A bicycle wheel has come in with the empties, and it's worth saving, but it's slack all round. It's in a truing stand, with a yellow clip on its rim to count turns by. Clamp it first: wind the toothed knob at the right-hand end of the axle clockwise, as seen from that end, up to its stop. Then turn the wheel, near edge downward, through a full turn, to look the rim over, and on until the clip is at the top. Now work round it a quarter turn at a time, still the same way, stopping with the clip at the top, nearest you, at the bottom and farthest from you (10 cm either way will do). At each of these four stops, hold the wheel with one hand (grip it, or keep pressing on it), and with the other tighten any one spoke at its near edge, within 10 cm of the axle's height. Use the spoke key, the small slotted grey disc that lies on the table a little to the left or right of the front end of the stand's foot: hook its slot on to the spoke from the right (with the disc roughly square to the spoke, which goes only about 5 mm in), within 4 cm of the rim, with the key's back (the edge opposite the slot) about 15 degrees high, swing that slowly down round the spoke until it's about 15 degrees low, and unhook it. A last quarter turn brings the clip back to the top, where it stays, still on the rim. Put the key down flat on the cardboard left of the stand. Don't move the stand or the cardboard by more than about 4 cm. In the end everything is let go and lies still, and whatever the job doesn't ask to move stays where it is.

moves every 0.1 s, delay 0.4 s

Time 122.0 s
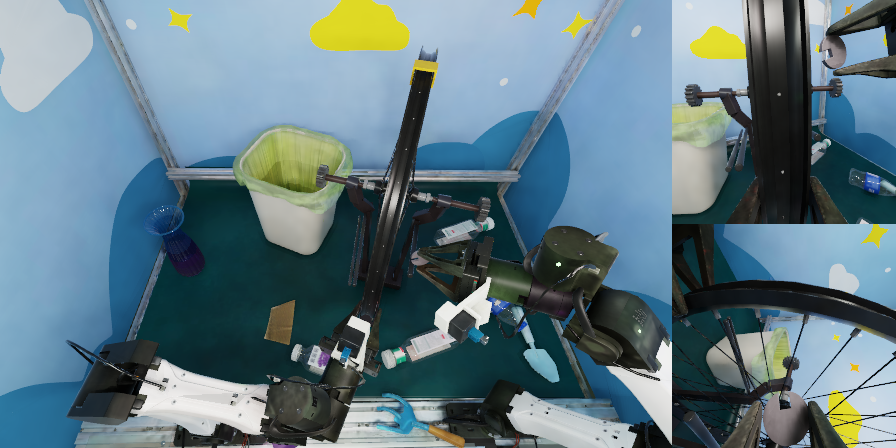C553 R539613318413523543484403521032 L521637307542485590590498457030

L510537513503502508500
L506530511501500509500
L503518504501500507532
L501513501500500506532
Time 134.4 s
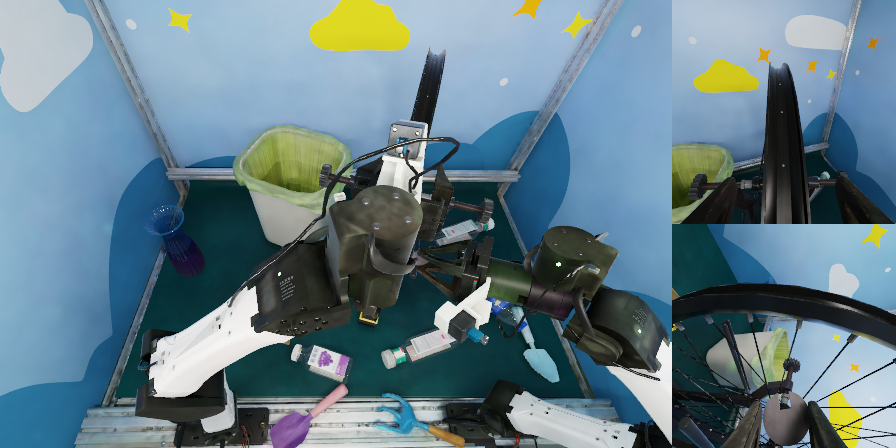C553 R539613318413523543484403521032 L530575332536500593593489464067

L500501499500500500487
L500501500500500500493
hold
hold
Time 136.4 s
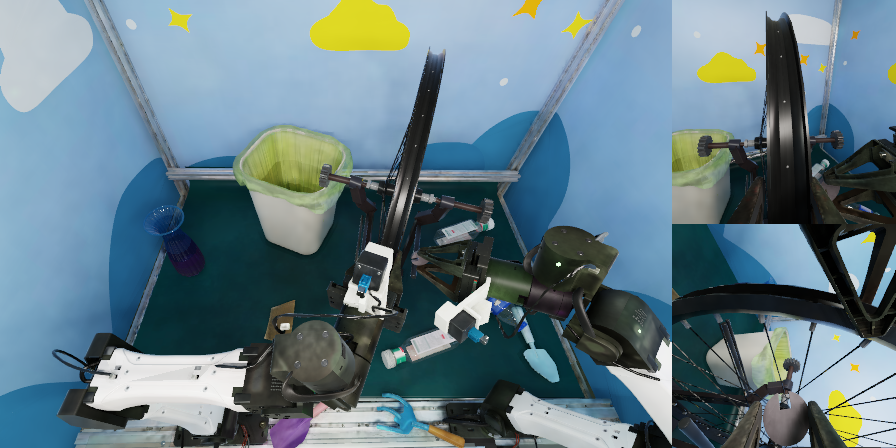C553 R539613318413523543484403521032 L523601312539489591591494460029

L500556498502503496500
L502555503502503497500
L505556507502503497500
L508556512502503498500
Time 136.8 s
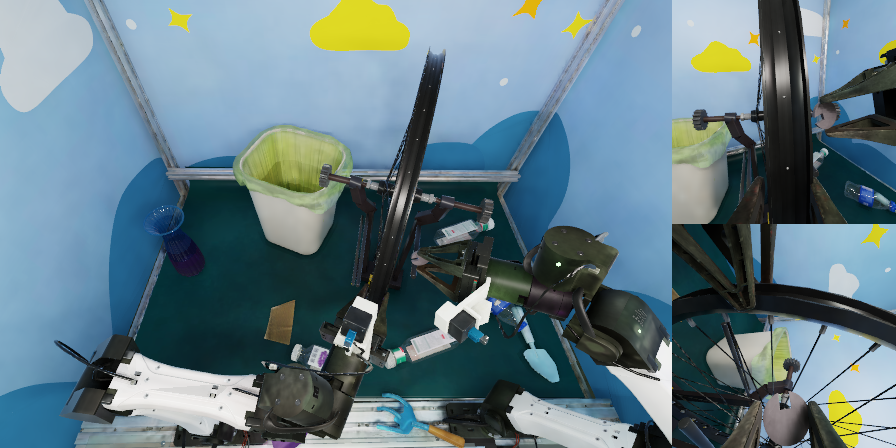C553 R539613318413523543484403521032 L522621306543485589590498456029

L510557517502503499500
L511553521502502501500
L512548523502502502500
L511535518501501503500
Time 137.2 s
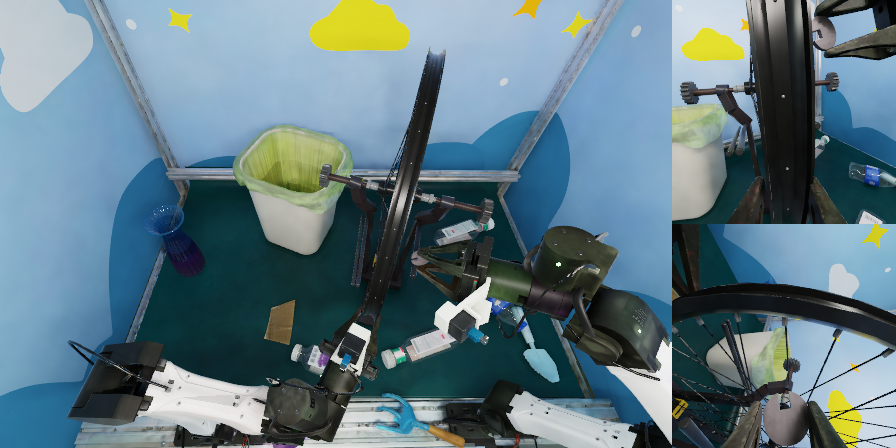C553 R539613318413523543484403521032 L522642307546483587589503454029

L508526514501501504500
L505514507501502503533
L504508503501502502533
L500503496500501502518
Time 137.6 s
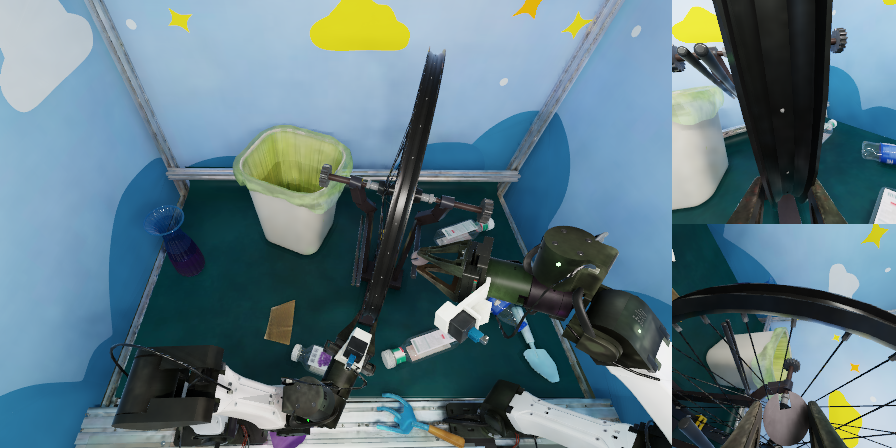C553 R539613318413523543484403521032 L524661314545485588589510456029

L497500490499499502500
L489489478499497502500
L482476467499495501500
L479460460498495502500
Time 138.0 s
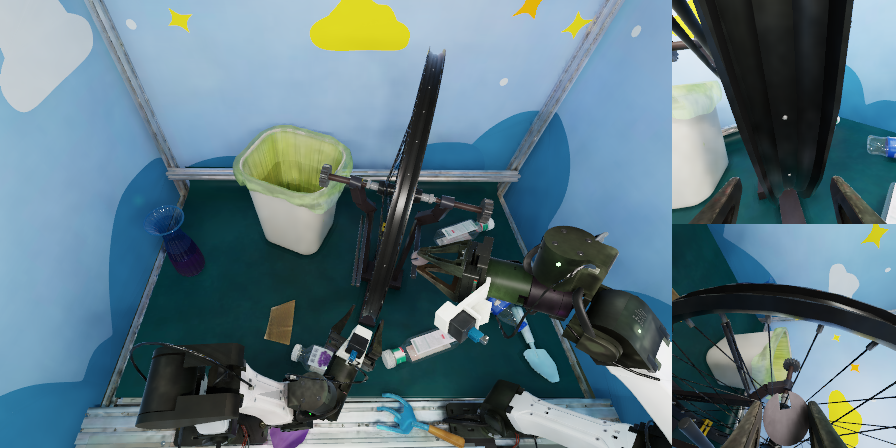C553 R539613318413523543484403521032 L524664316545485588589511456061

L480451460497495503500
L488437471497495502500
L496431481497495504500
L503430492498495506500
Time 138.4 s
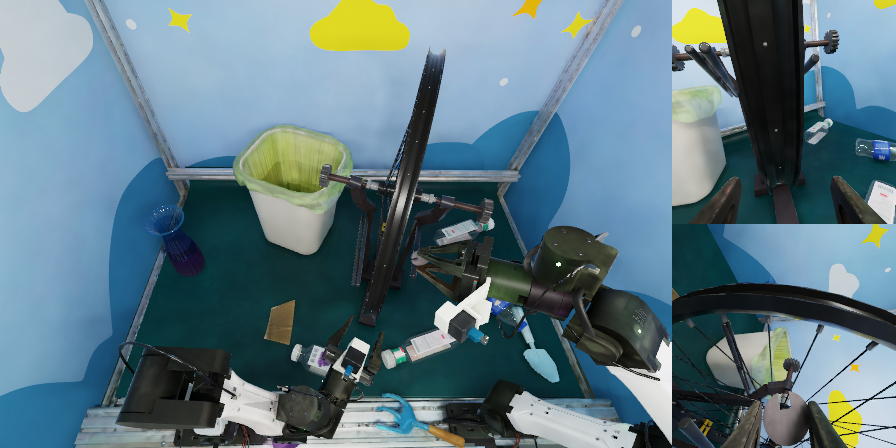C553 R539613318413523543484403521032 L522659307547484587588509454061

L508431497498496509500
L512435503499497511500
L516440508499498512500
L517449513498499512500
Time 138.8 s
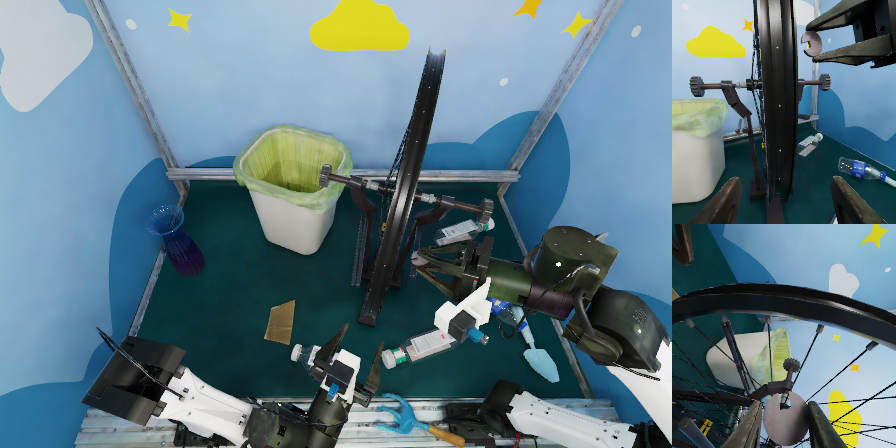C553 R539613318413523543484403521032 L518636297545484588589496454061

L519456518498499512500
L520458523498500512507
L523457527497501511507
L528460533496501510505
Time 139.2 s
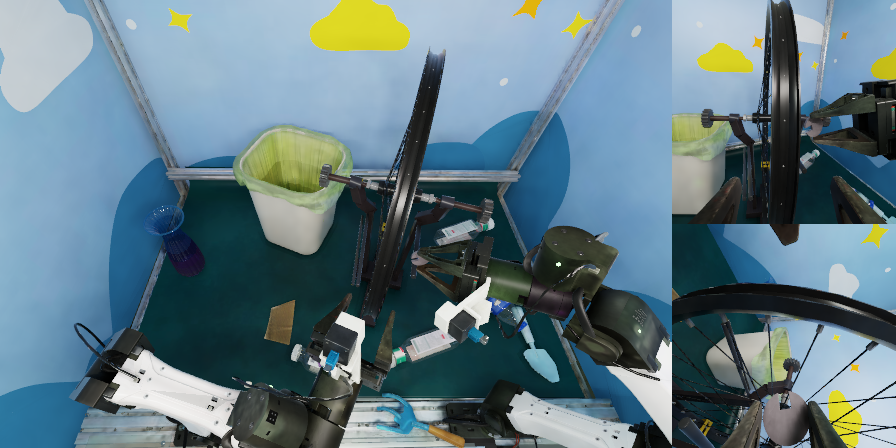C553 R539613318413523543484403521032 L518609298541487590590489457061

L530463538495502510500
L531479542495502511500
L531493542495503511500
L530510537495504512500
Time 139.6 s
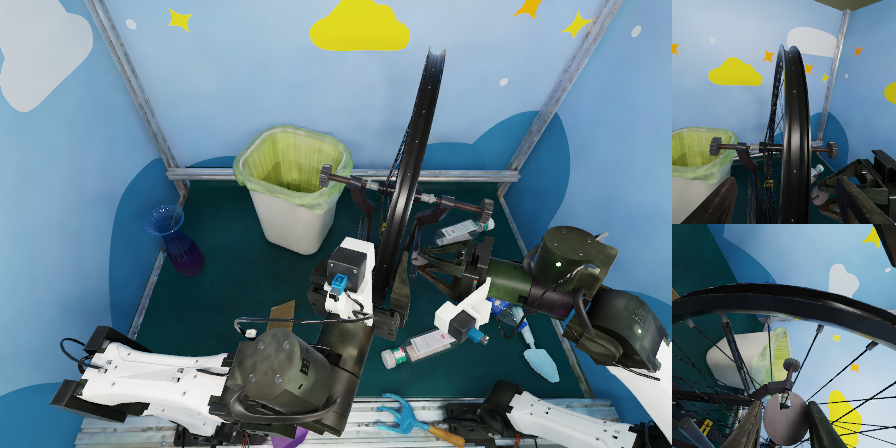C553 R539613318413523543484403521032 L518586308535490593592484463068

L529516533495505511500
L525518524496505509500
L518514517496504507500
L513511508497503505500
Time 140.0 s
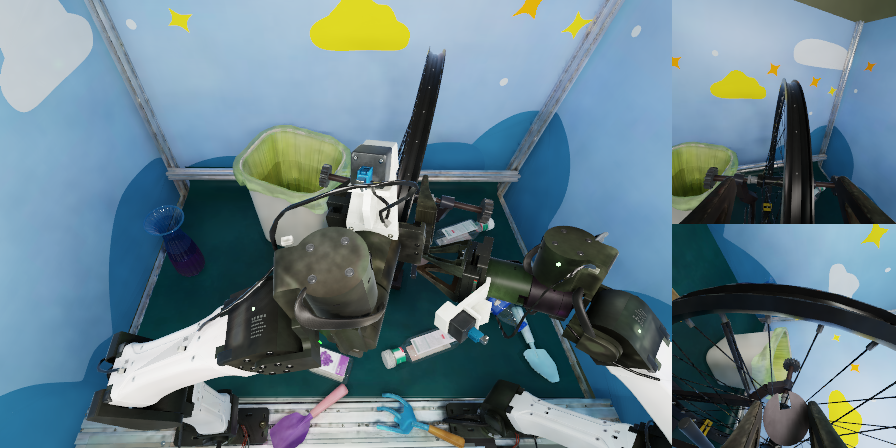C553 R539613318413523543484403521032 L522571323531492595593482468068

L508508504498502503500
L505508503498501503500
L504508503498500503500
L503508503498500503500
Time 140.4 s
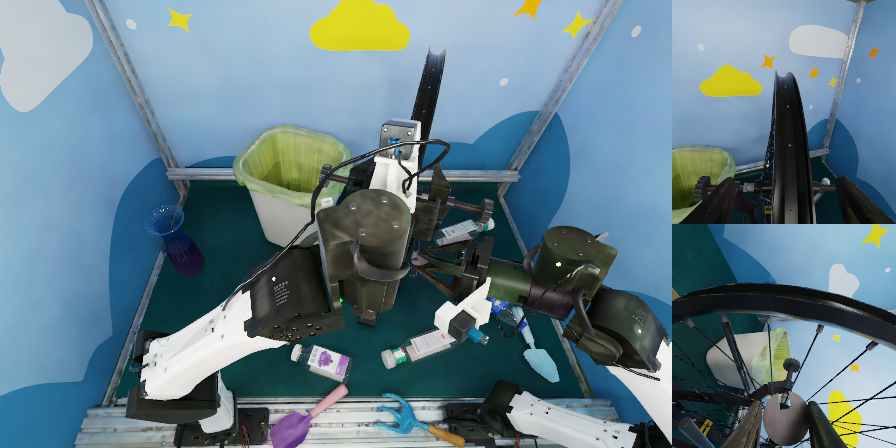C553 R539613318413523543484403521032 L528573331534496594593487466068

L503506503
L503505503
L503504502
L502503501
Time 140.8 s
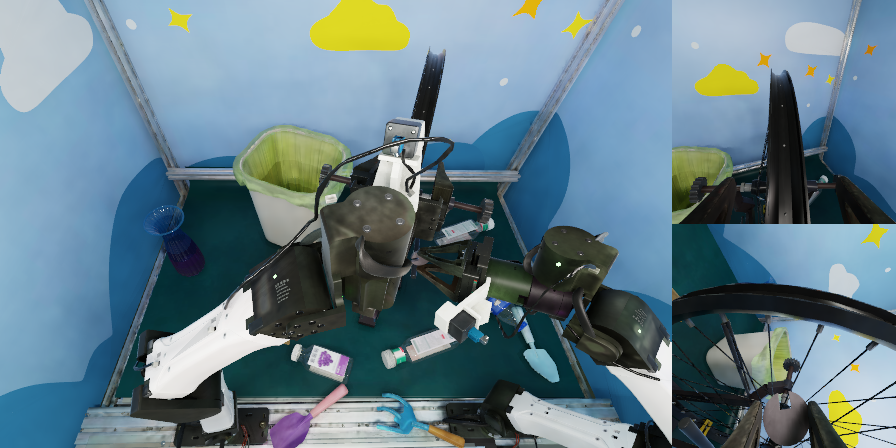C553 R539613318413523543484403521032 L529573331536497593593488464068

hold
hold
hold
hold
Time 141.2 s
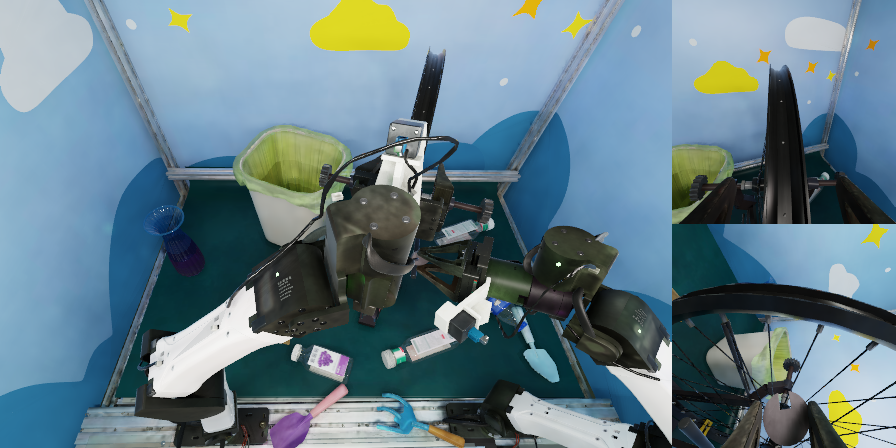C553 R539613318413523543484403521032 L530575331536499593593489464068

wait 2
L500500501500500499470
L500500501500500499470
L500500501500500499472
L500500500500500499487
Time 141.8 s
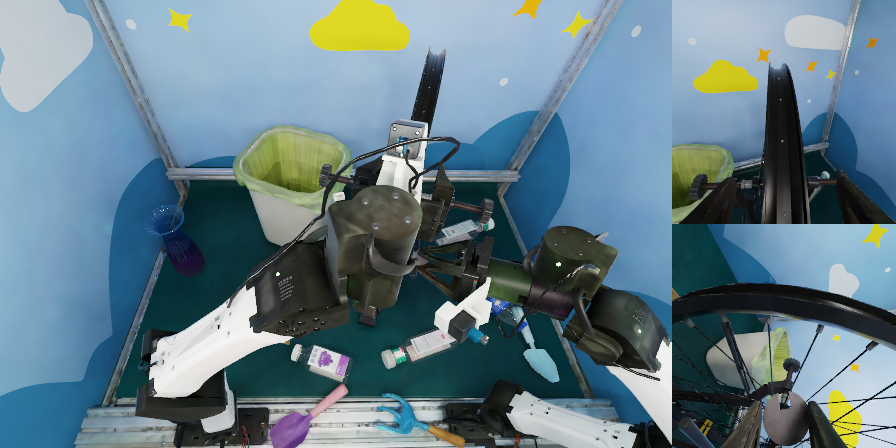C553 R539613318413523543484403521032 L530575331536500593593489464068

L500500500500500499493
L501501499
hold
hold
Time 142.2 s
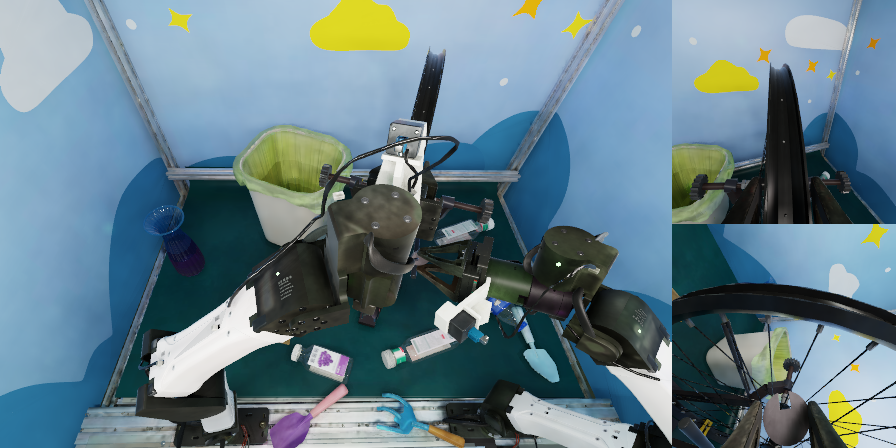C553 R539613318413523543484403521032 L529575332536500593593489465031

L500499498501500498500
L498498496502500497500
L494501489503499495500
L489503483504498494500
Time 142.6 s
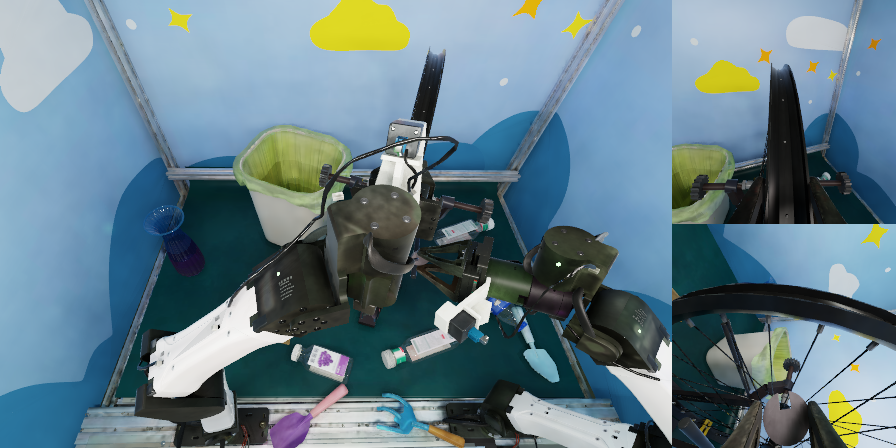C553 R539613318413523543484403521032 L529575332535499594593489465029

L485514474504498493500
L482521468505498494500
L481531465505498495500
L481536465505498496500
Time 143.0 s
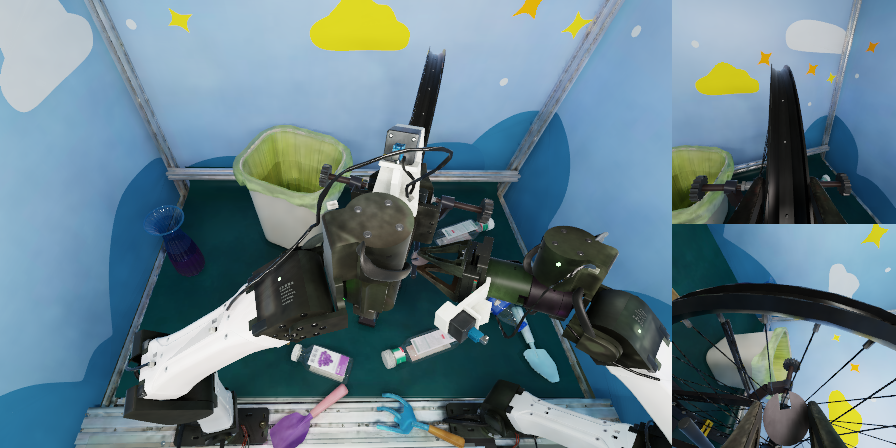C553 R539613318413523543484403521032 L529576330536497593593489464029

L483542469505498496500
L484546473504498497500
L486549478504499497500
L488552482504499498500
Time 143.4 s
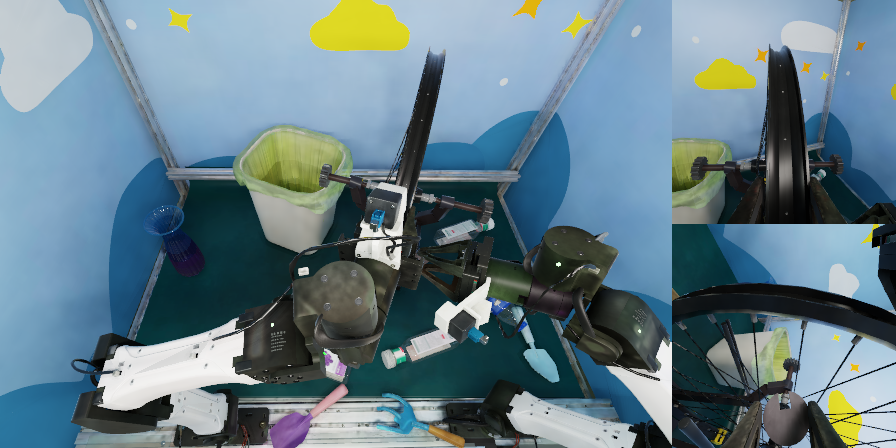C553 R539613318413523543484403521032 L526587320538492592591489461029

L491555487504499499500
L494558491503499500500
L497560496503500501500
L500562499503501502500
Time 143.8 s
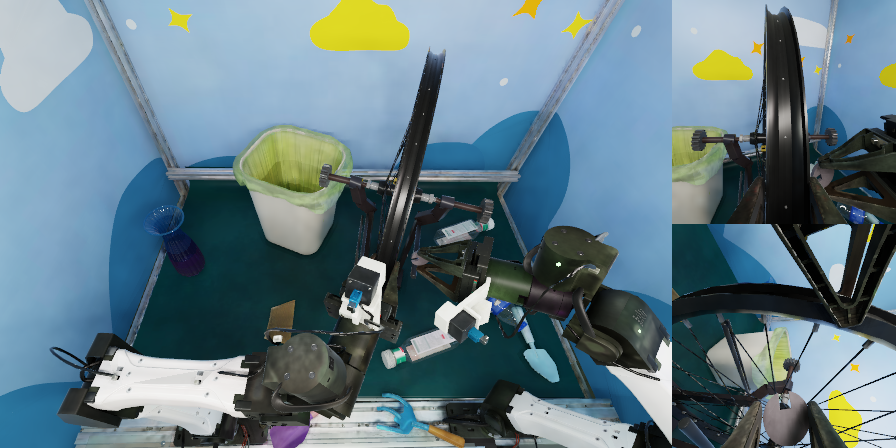C553 R539613318413523543484403521032 L523605310542486590590491457029

L503563505503501503500
L505562509503500503500
L507560515503500504500
L509558519504501504500
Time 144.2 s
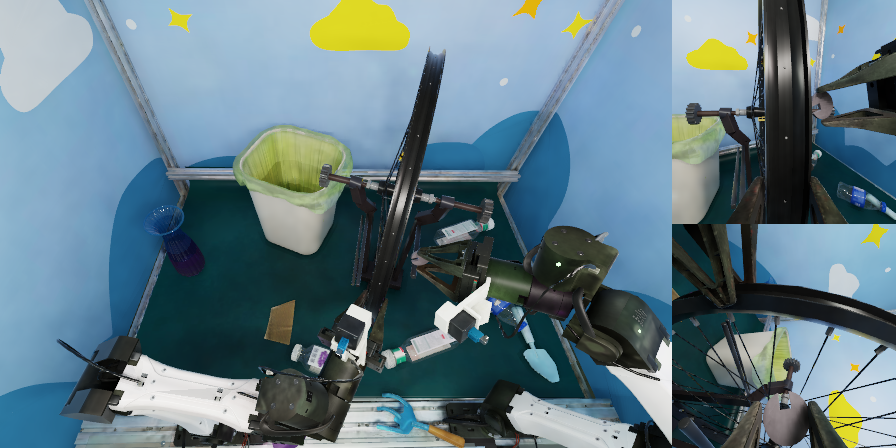C553 R539613318413523543484403521032 L522625305545482588588494454029

L510551521503501504500
L510545522503501504500
L509530518502501503500
L507521513502501504500
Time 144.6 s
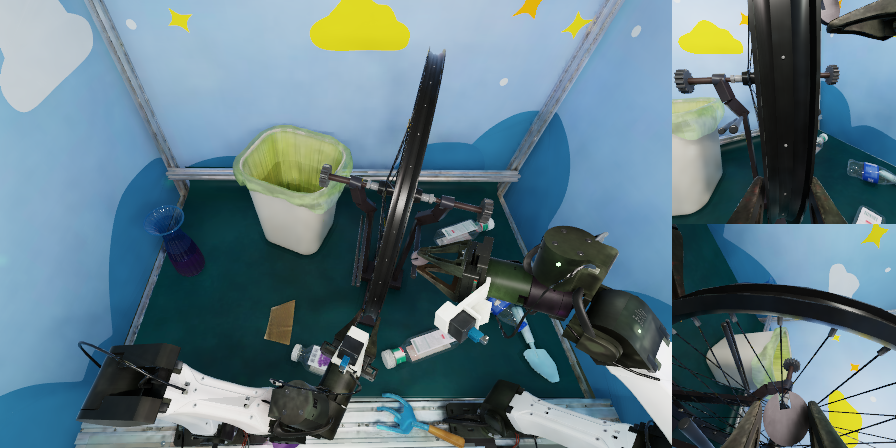C553 R539613318413523543484403521032 L523648308546483587589502454029

L504509506501501502533
L502504501501501502533
L498498495501500501519
L494495490501498502500
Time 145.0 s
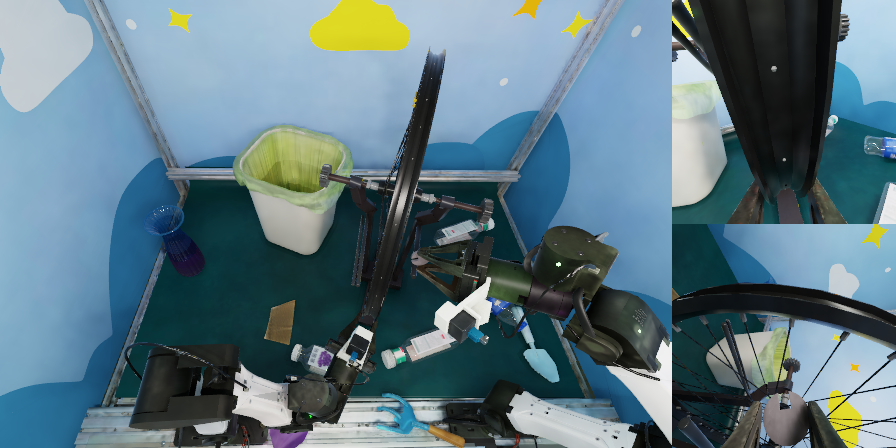C553 R539613318413523543484403521032 L524664315545486588589510456029

L487483477500497501500
L481471466500495501500
L478454459499495500500
L479447460498494502500
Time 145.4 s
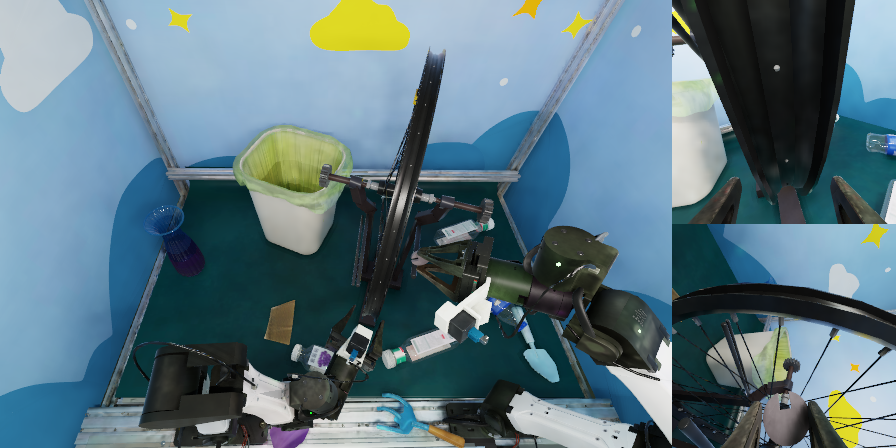C553 R539613318413523543484403521032 L524666316546486588589511456061

L487435470498494503500
L493428479498494503500
L499426491498495505500
L504428497498496508500
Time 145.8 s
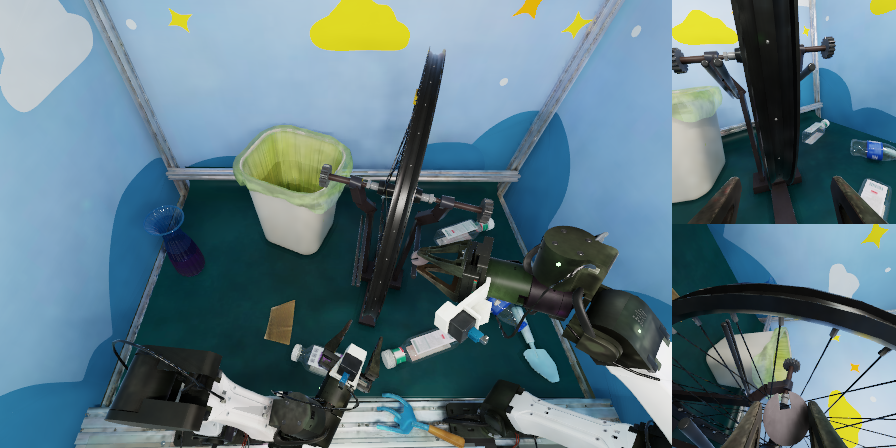C553 R539613318413523543484403521032 L521656303547485587588507453061

L508431503499497511500
L512436507499498512500
L515445512499499513500
L516453517498499514500
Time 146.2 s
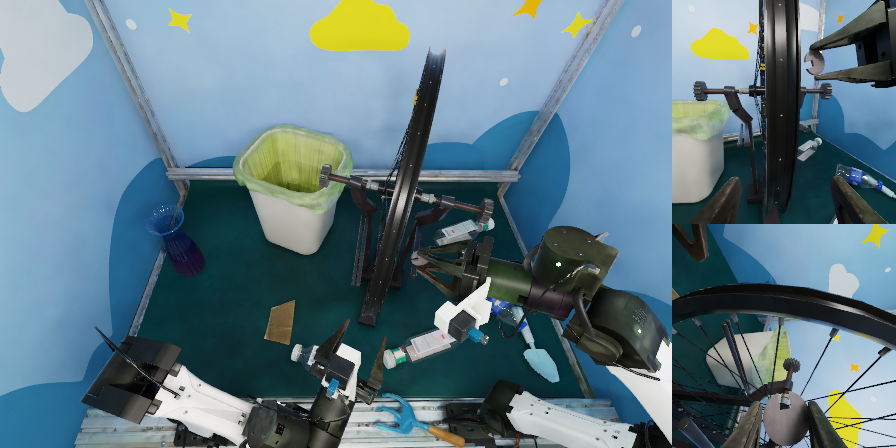C553 R539613318413523543484403521032 L519630297543484589589493456061

L516455523498500513506
L519455526498501512506
L523456533497501511505
L525459537496502511500
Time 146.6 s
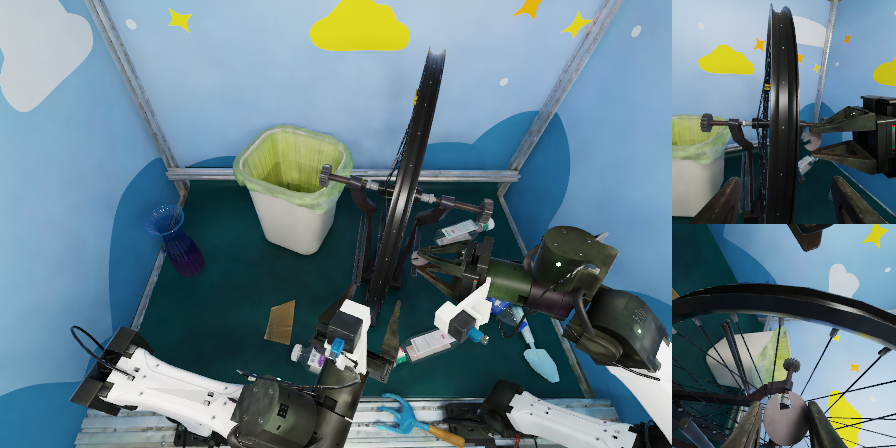C553 R539613318413523543484403521032 L519605300540488591590487459061

L525474540496502511500
L524488540496503511500
L524505535496504512500
L523510531496504511500
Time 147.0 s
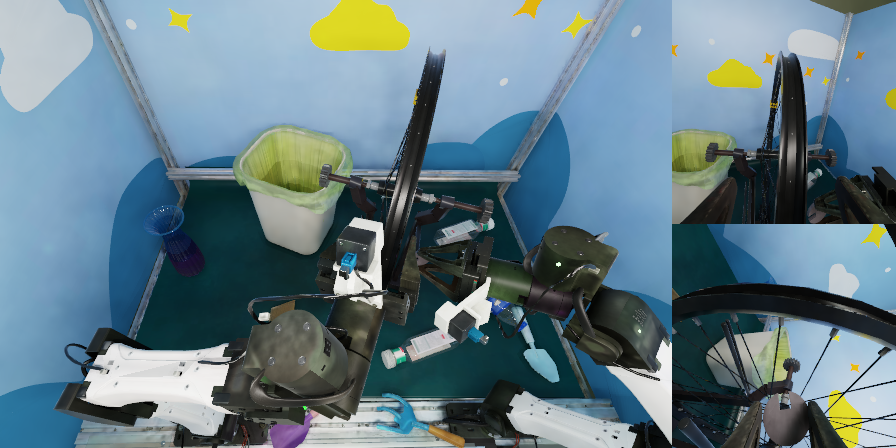C553 R539613318413523543484403521032 L520582311534490593592483464068

L519512521497504510500
L513509514497504507500
L506505506498503505500
L501502502499502504500
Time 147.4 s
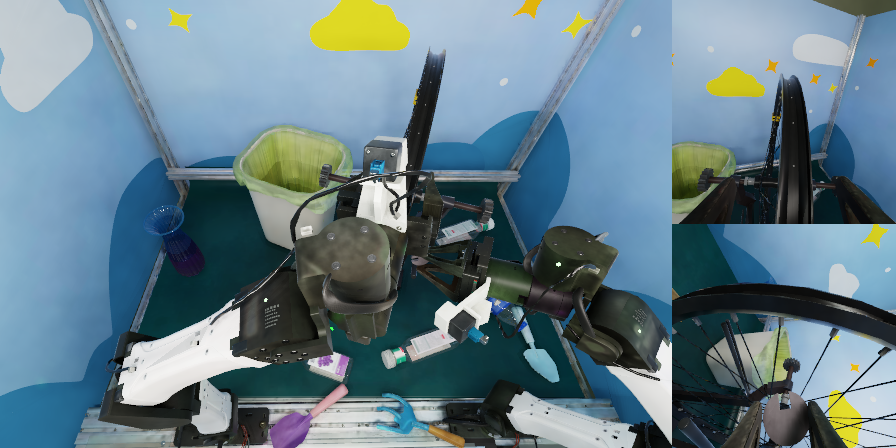C553 R539613318413523543484403521032 L525573326532494594593483467068

L499501500500501503500
L499501500500501503500
L498501500
L497501501
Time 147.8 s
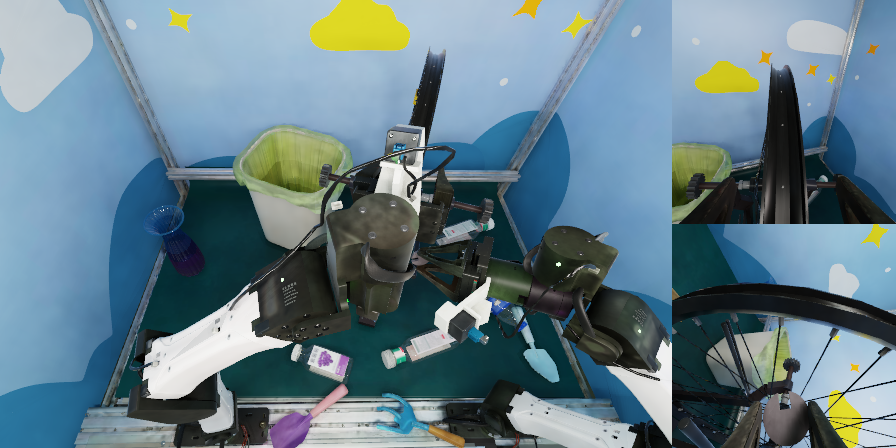C553 R539613318413523543484403521032 L530575331535497594593487465068

L497500501
L497499500
L497498499
L497497499
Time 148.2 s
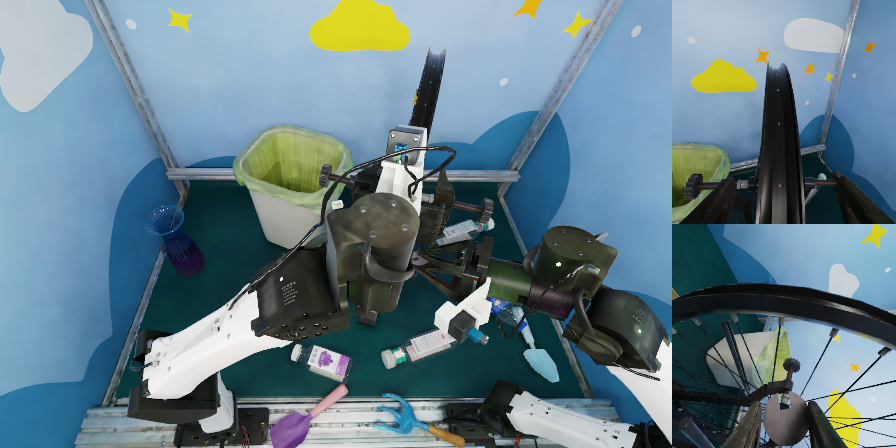C553 R539613318413523543484403521032 L530576331536498593592487464068

L498497500
L498498500
L499498500
hold
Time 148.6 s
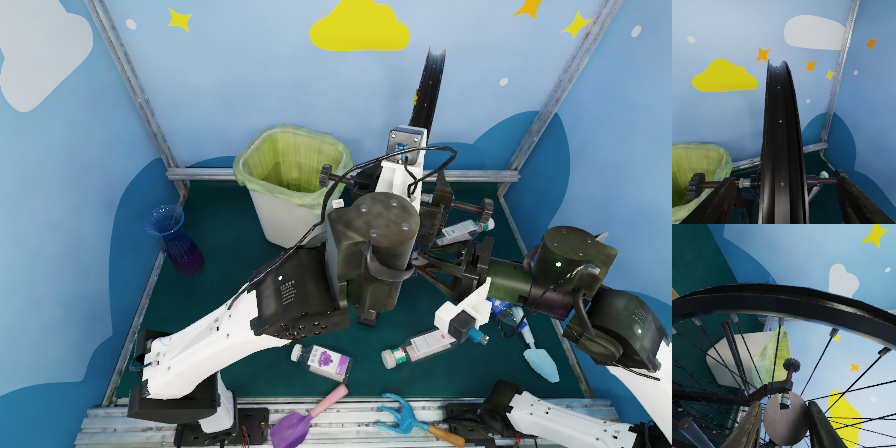C553 R539613318413523543484403521032 L530576331536499593593489464068

hold
L499501498500499500470
L498503496501500500470
L498503496501500500472
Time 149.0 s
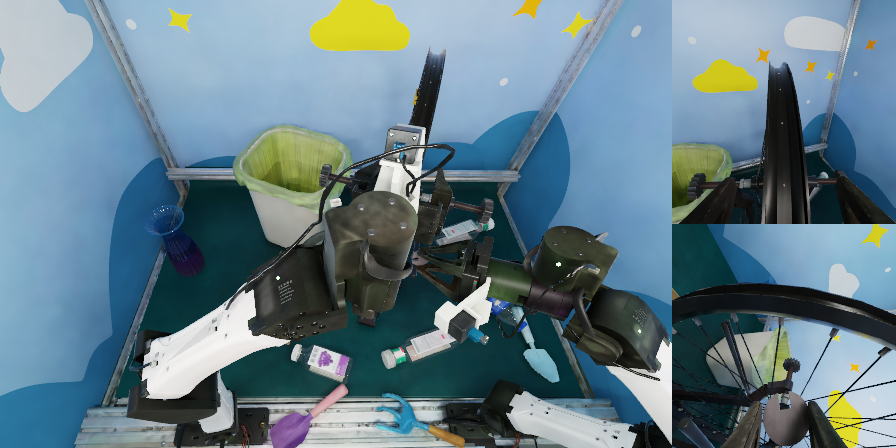C553 R539613318413523543484403521032 L529576331536499593592488464068

L497501497500499500487
L496495497501499497493
L496494497501499497500
L497494497501500497500
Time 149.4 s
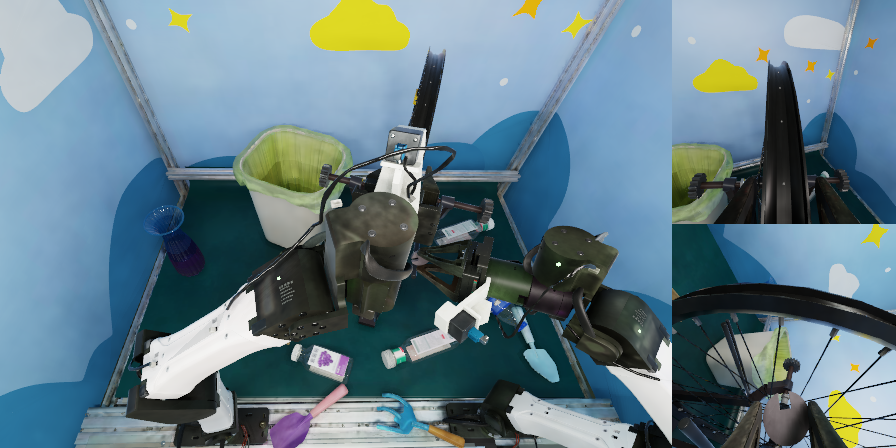C553 R539613318413523543484403521032 L530577331536499593593490464037

L497494497501500497500
L495494495501499495500
L493493493502498494500
L488497485504498492500
L484500478505498490500
L480513468506500489500
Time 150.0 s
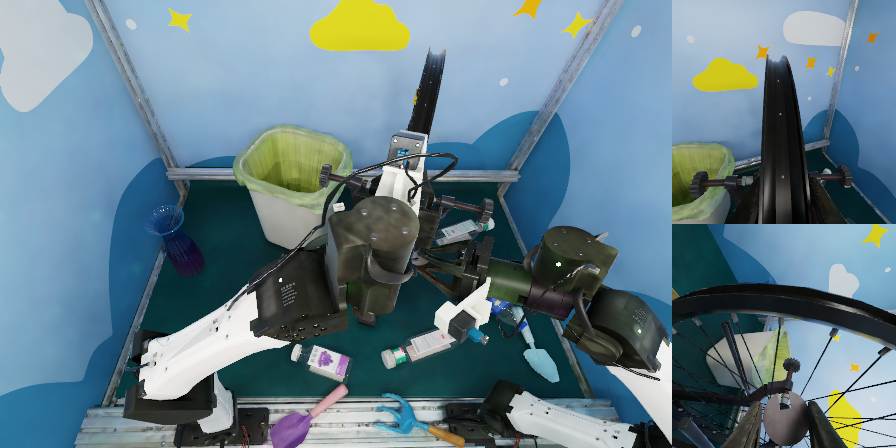C553 R539613318413523543484403521032 L530578331536500593593491464029

L477521464506500488500
L477531464505501488500
L478535466504501488500
L484540470504503489500
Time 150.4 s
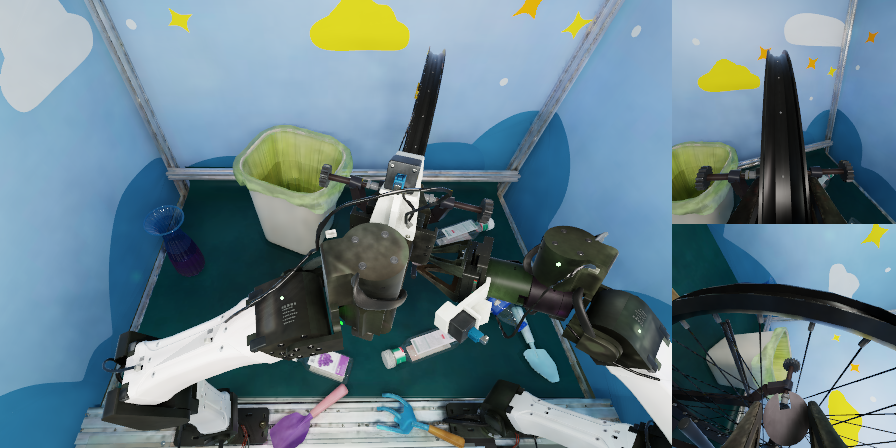C553 R539613318413523543484403521032 L528582326535497594593494465029

L489545472504505490500
L495549477505506492500
L499553480505507493500
L504558485505508496500
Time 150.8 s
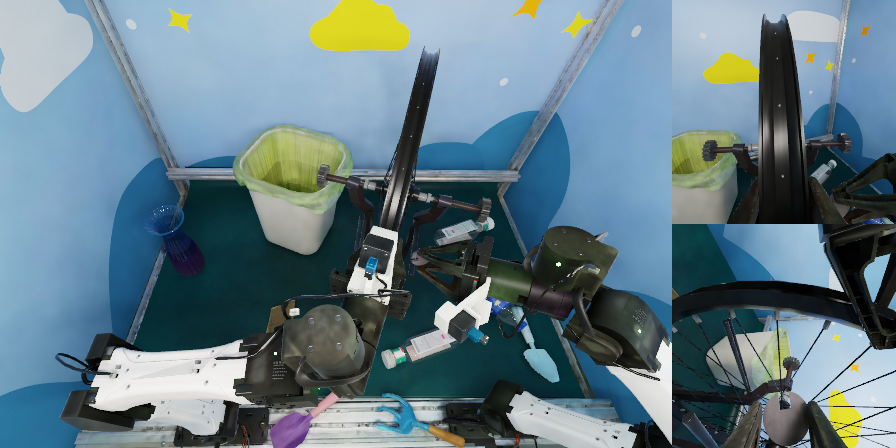C553 R539613318413523543484403521032 L523599315535491593593496464029

L506562489505508499500
L509564496505507502500
L512566501505507504500
L516570507505506507500
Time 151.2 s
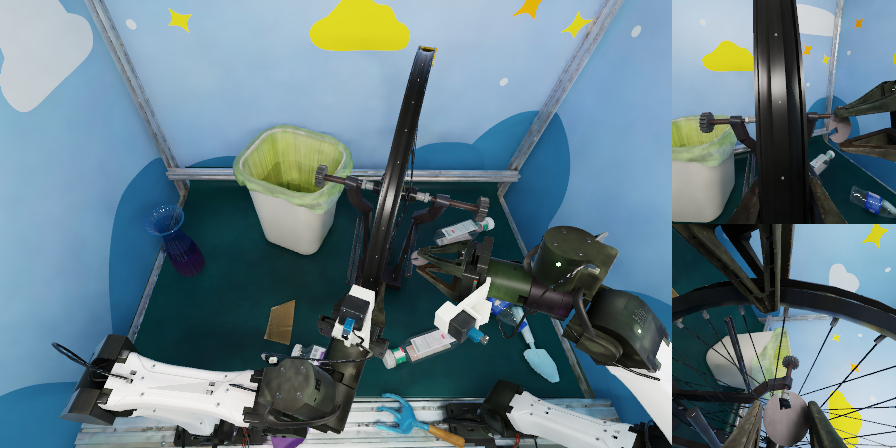C553 R539613318413523543484403521032 L520618309538487592592495461029

L517574513505505509500
L518570516504505511500
L518566519504505512508
L514549515503505510500
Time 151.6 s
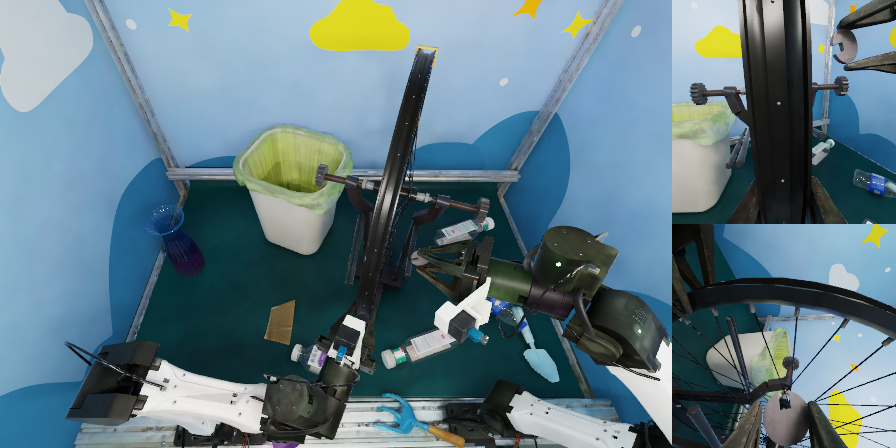C553 R539613318413523543484403521032 L520639309540484590591498459029

L511538511502505509500
L508526505501504507500
L505521502500503507500
L504520502499502507500
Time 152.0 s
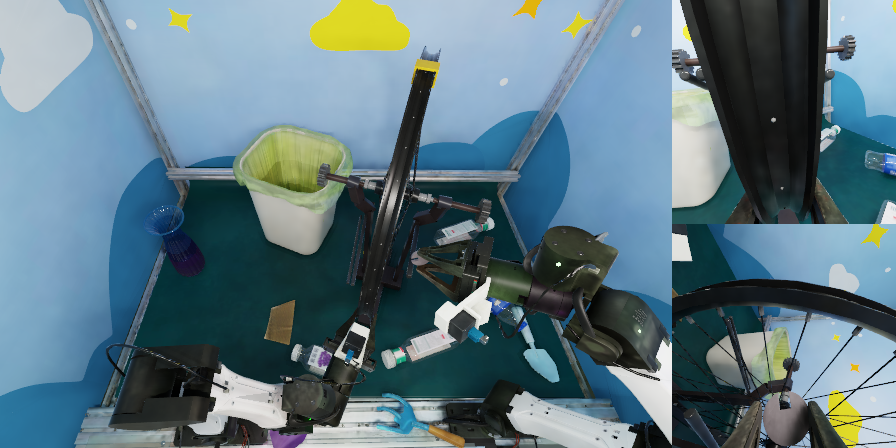C553 R539613318413523543484403521032 L523658315542484589591506458030

L504519502499502508500
L504519502499501508500
L504519502499501508500
L503519502499501508500
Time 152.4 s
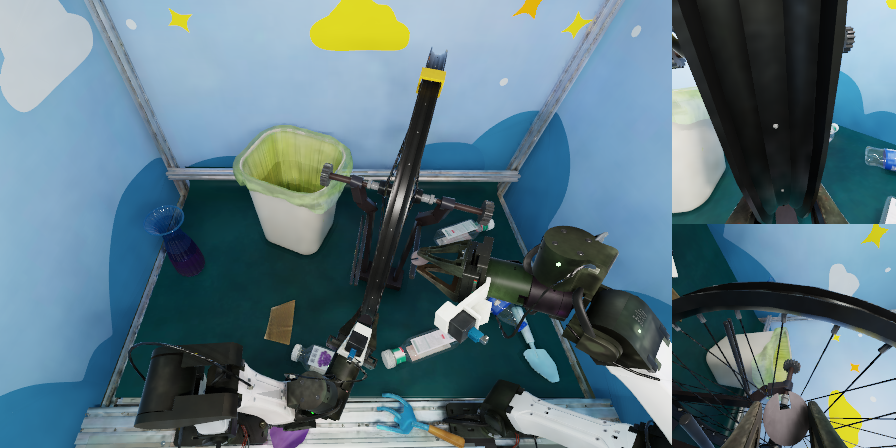C553 R539613318413523543484403521032 L524661316544482588590507456030

L503517501499501508500
L503514499500501507500
L502512499500500506500
L502511498500500506500
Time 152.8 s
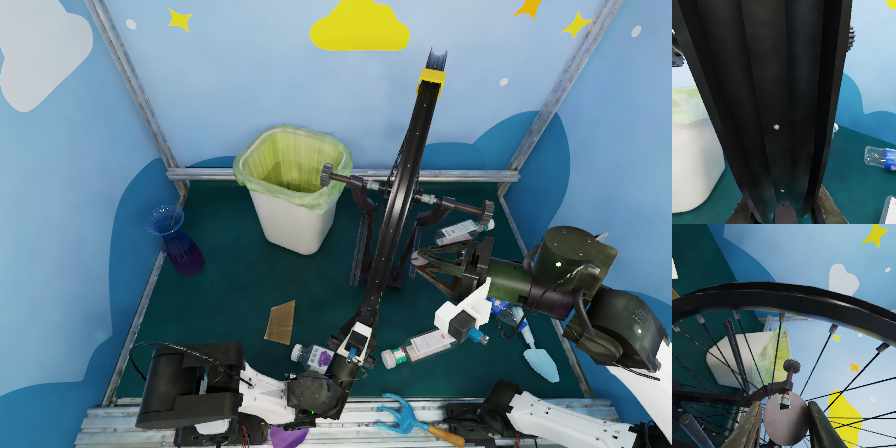C553 R539613318413523543484403521032 L525662317545482588590507456030

L501510498500500506500
L501509499500500506500
L500509499500500506500
R499504500502498500500 L501503500500500503500
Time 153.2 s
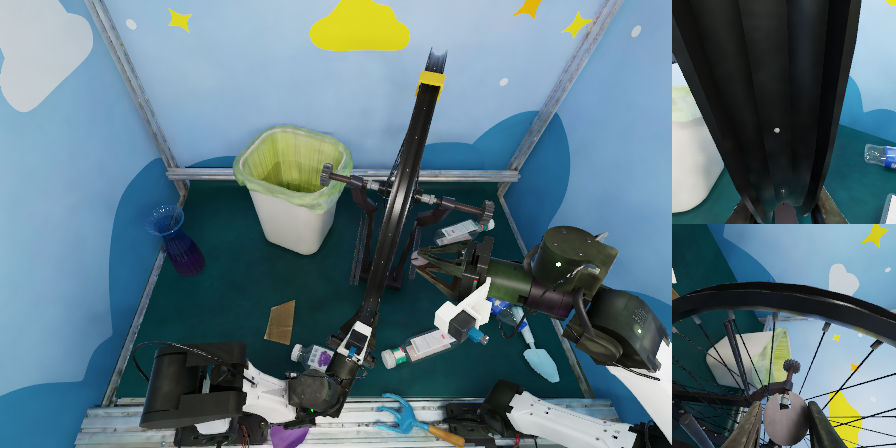C553 R539613318413523543484403521032 L525663317545483588589507456030

R497509500504497500500 L502497500500500499500
R494518499507495500500 L502497500
R492522498510493500500 L502497500
R491520496513491501500 L502498499
R490517495515490502500 L503498499
R486509495512491503500 L503498499
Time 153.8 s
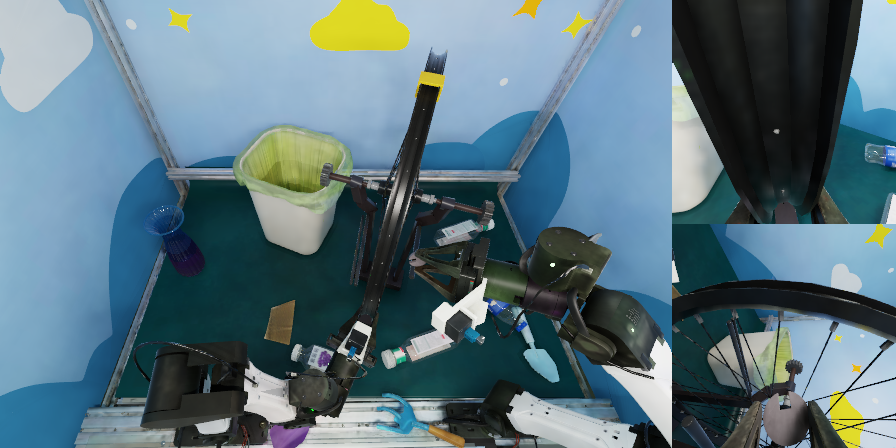C553 R538616318413524543483404521032 L525663317545483588589507455030

R484502495510494503500 L502498499
R482494495507496504500 L502498499
R481496496505497503500 L502498500
R485499500503500502500 L501497500
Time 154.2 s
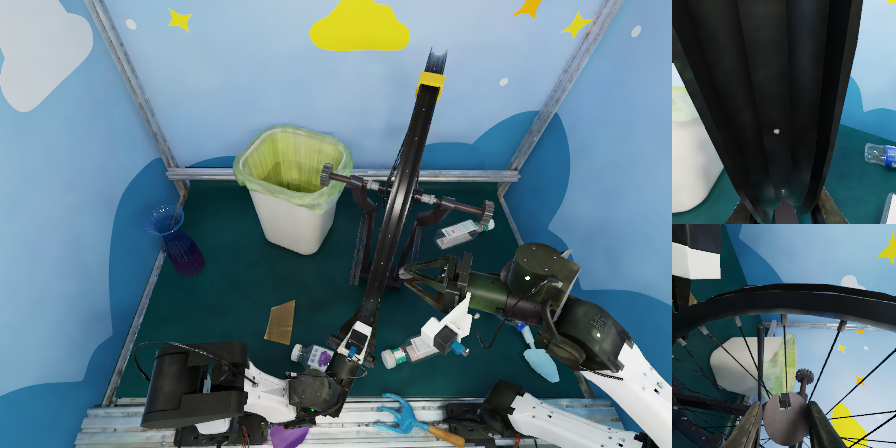C553 R536627318411524539480403513032 L525663317545483588589507455030

R488501502502501501500 L501497500
R493501503 L502497500
R497500503 L502497500
R499499502 L501497499
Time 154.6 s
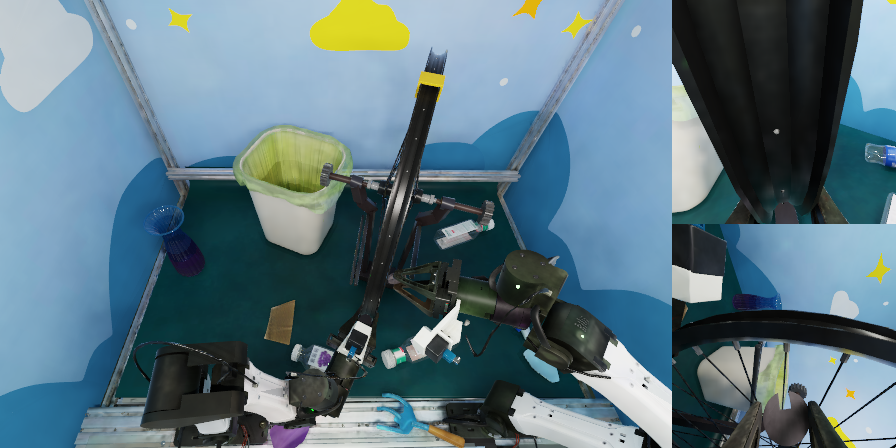C553 R531626316408519534482402506032 L525663317545483588589507456030

L502497499
L501497499
L501497499
L501497499
